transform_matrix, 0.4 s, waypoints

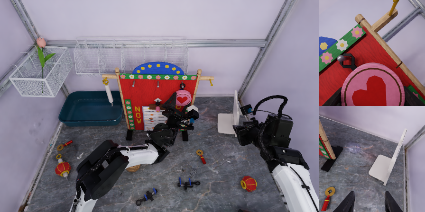R 334 -340 248, 84 7 -55, 22 -95 21, 39. L 430 -100 308, 85 -36 37, -4 -76 -65, 77. Camera -57 18 817, 66 -4 -75, -3 -100 2
right matrix: 0.505 0.217 0.835 0.334 0.298 -0.952 0.067 -0.340 0.810 0.215 -0.546 0.248; gripper: 0.039
left matrix: -0.517 -0.040 0.855 0.430 -0.541 -0.759 -0.362 -0.100 0.664 -0.649 0.371 0.308; gripper: 0.077

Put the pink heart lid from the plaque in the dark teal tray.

right matrix: 0.505 0.218 0.835 0.333 0.298 -0.952 0.069 -0.340 0.810 0.214 -0.545 0.248; gripper: 0.040
left matrix: -0.530 -0.037 0.847 0.429 -0.531 -0.765 -0.366 -0.100 0.661 -0.644 0.385 0.311; gripper: 0.064
